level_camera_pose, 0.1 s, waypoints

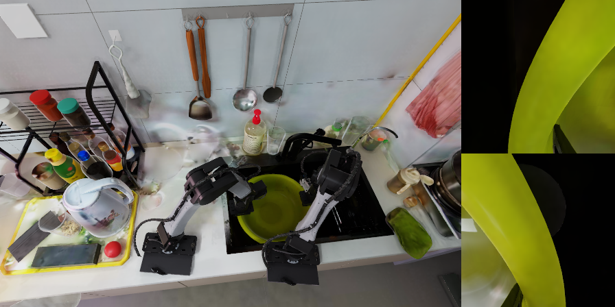R 368 1048 418, 0 100 -2, 99 0 16, 31. L 48 1047 371, -4 100 -1, 99 4 16, 32. Camera 957, 1 83 56, 100 -1 0
R592762354500600498599500516031 L512762343496600499599504516032

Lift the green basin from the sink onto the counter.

R592753356499600499599501516020 L511755344494600503599505516021
